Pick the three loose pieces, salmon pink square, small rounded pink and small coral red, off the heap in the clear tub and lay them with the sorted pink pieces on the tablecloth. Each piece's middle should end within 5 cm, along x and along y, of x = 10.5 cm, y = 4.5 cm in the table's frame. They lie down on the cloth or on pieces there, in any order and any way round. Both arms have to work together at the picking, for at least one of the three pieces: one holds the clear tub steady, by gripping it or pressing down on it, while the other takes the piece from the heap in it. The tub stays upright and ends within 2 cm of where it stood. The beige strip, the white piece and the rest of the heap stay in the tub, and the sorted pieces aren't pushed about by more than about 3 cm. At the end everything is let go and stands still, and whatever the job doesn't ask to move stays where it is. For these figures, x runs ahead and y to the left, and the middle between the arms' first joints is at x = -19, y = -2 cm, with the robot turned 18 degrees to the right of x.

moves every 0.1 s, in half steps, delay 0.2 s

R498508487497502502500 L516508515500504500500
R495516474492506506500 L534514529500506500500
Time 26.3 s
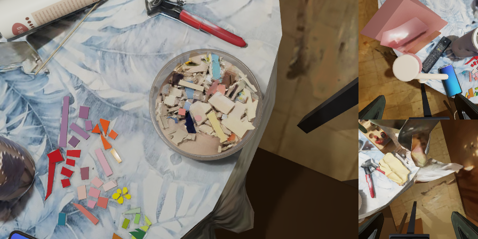C579 R561626366464589527565504576092 L412626202462588529564502577092

R492526449485512514500 L566524555500512500500
R482528426481518522500 L588524571502514503500
R477534405475522526495 L603528581504514505495
R474540395467528530495 L604534582502510503495
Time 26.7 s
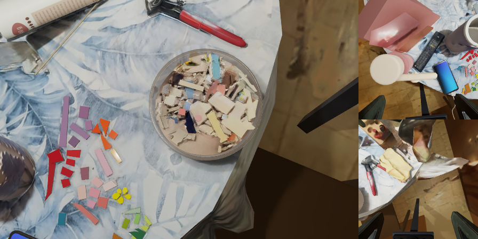C579 R561631362465591523567508574092 L420631209467589531570501571092

R474546392463532530494 L602538583503506500494
R474548392461534532494 L599538583503504500494
R474548392460536530494 L598538584504504502494
R477550392457536530494 L596542588501504502494
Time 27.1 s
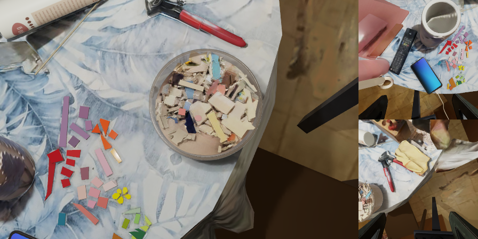C579 R558639345456588515571525566085 L441638226473589536581501558085

R479550396455538526494 L596548588500504500494
R482552399455540524494 L595550591500506500494
R483552403455542524494 L597548590500508500494
R483554408456546521494 L598546591501510502494
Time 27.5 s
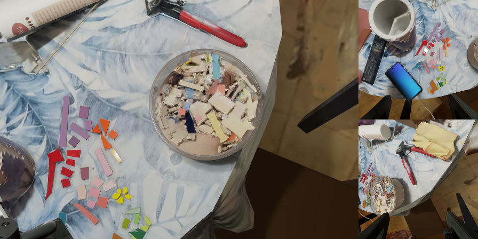C579 R553649326443582503571547553075 L460645242478589540588501548076

R485554414457550520494 L599542596501510502494
R485554419457552520494 L602528603506512501494
R482554429457554520494 L603520611510514500494
R478552434458554521494 L605520611512514499494
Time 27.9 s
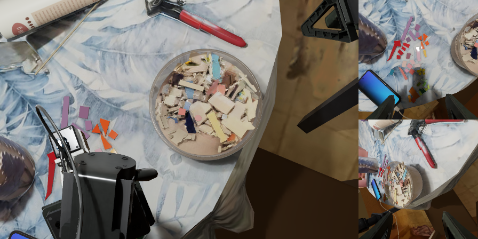C579 R550658306433574492567565536066 L479658256482591537592502538067

R472550449466550518494 L600526607512514499494
R468552461474544512494 L597534603510512500494
R466546481486534508494 L580532587510506500494
R467538490492524506494 L569530576510502500494
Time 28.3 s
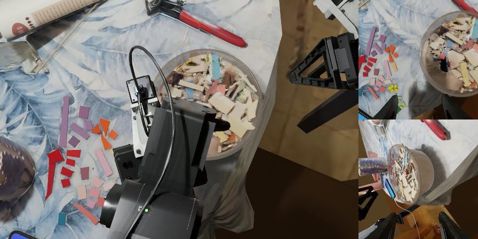C579 R545668291425565489564576512057 L497666272487591539596501528058

R472526499498516504494 L547516560510498500494
R478520501498510501494 L534506549510496500494
R485512504498506501494 L519490538510494500494
R491500504500504503494 L511482532512496499494
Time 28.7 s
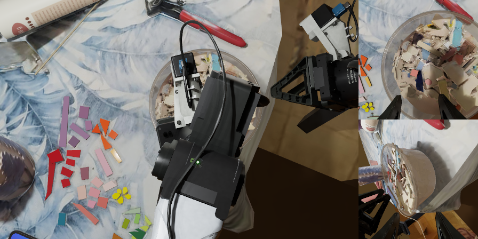C579 R540675288424564494564577503049 L507676280489591539597502524049

R496498505500504503494 L506478525512496499494
R498498504500504503494 L507478522510496500494
R498498504500504503494 L506480521510496500494
R496498505500504503494 L506478521510498500494
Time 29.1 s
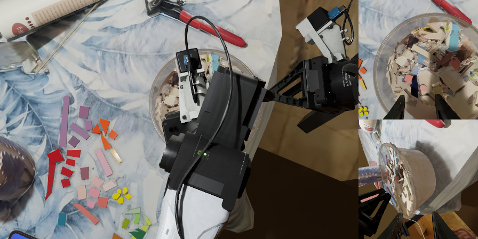C579 R539676288424564494564577502040 L508676282488591540597501525040

R495496504500504503494 L504484515507498500494
R498498504 L503490510506500501494
L502496506503500500495
hold
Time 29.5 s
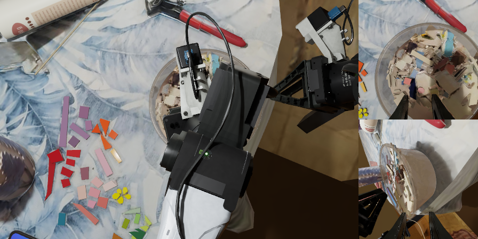C579 R539676288423564495564577502031 L509674284488590543596500526031

hold
hold
hold
hold
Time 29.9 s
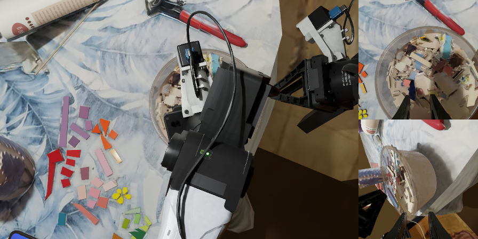C579 R539676288423563496563577501031 L509674285488589543596500526028

hold
R489508496 L503506498
R478516494 L506512495
R474528495 L505520494496500501500
R476534495502498496500 L500528490492500503500
R484528495504496495500 L497536490490498503500
R491524494502494493500 L496538491490498503500
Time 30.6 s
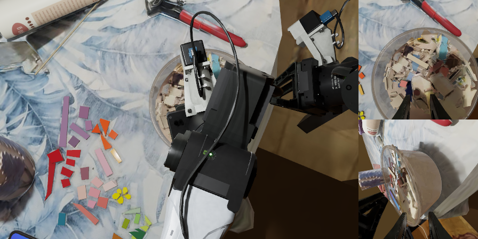C579 R535678287421561497562579498031 L510674285488589544597500526028

R494514495502494496495 L494538489490498503500
R495510494500494497495 L496538488490500503500
R500508493500494497494 L494532489491500504500
R502508496502494496494 L494530489491500504500
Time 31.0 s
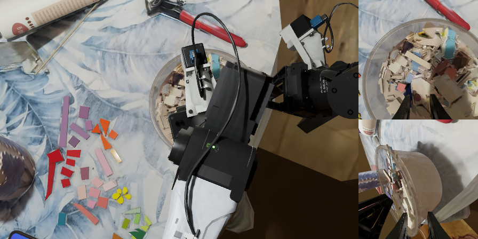C579 R532681287422562497562578499027 L510679285487590541596502526028

R502506496502494496494 L494524489492500503500
R502506496502494496494 L496522491492500503500
R502506496502494496494 L496522491492500503495
R500504497500496497494 L496524491492500503495
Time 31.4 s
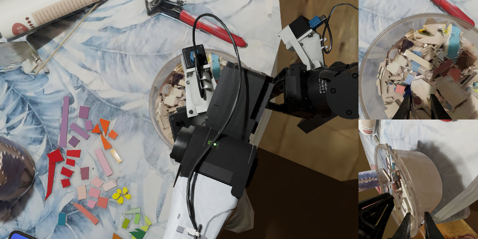C579 R532681287422562497563578499018 L510681285487591540596503526028

R500502497502498499495 L496524488491500502494
R502502499502498499495 L495524486491500502494
R502502499502498499495 L496524488491500502494
R502502499502498499495 L498524487491500502494
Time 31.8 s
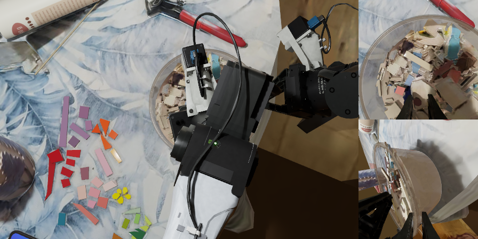C579 R532681287422563496563578500013 L510681285486591540596503526020

R502502499502498499507 L497520490493500500494
L498518491494500499495
L498504491497500500495
L500492493500500497495
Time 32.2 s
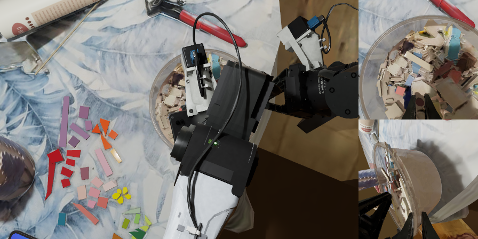C579 R532681287422563496563578500012 L510681285486590540596503527012

L500478493503500498495
L501464494506500495495
L501456494508500494495
L501450494511500494507
